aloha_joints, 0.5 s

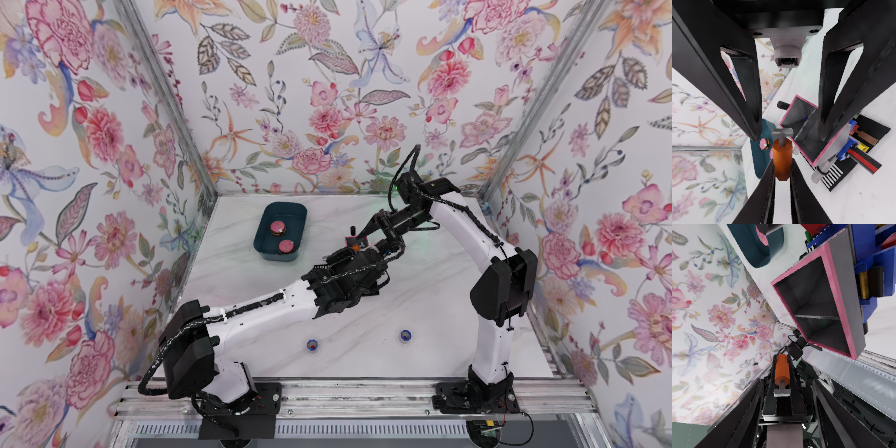R joints 23 115 113 -78 -57 48, 318 -16 258, -24 81 -53, -46 -58 -68, 50. L joints -60 86 68 -25 -46 19, 300 29 240, 88 -7 -48, -43 -56 -71, 15. Camera -124 71 882, 63 -1 -77, 0 -100 1
[-1.041, 1.499, 1.186, -0.443, -0.795, 0.338, 0.16, 0.395, 2.010, 1.977, -1.368, -0.994, 0.838, 0.53]

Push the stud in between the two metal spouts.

[-1.041, 1.499, 1.186, -0.443, -0.795, 0.337, 0.00, 0.436, 1.947, 1.871, -1.199, -0.982, 0.926, 0.54]
